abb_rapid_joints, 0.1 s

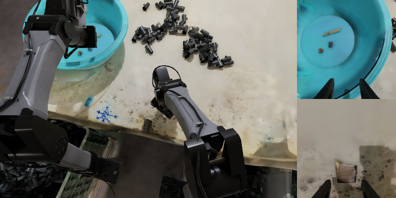R joints 29 108 71 -50 4 53, 304 -29 23, 6 -3 -100, -42 -91 0, 50. L joints 15 100 95 -50 1 0, 440 310 217, 56 15 -82, 25 -97 0, 42. Camera 103 -8 700, 32 8 -94, 25 -97 0
T_ROB_R: MoveAbsJ [28.6,108.3,71.4,-50.1,3.6,53.4], vmax, fine, tool0;
T_ROB_R: g_MoveTo 50.0;
T_ROB_L: MoveAbsJ [14.9,99.5,95.4,-49.9,0.8,-0.2], vmax, fine, tool0;
T_ROB_L: g_MoveTo 42.0;

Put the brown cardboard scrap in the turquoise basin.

T_ROB_R: MoveAbsJ [27.8,100.4,69.1,-49.7,4.6,53.3], vmax, fine, tool0;
T_ROB_R: g_MoveTo 51.1;
T_ROB_L: g_MoveTo 42.5;
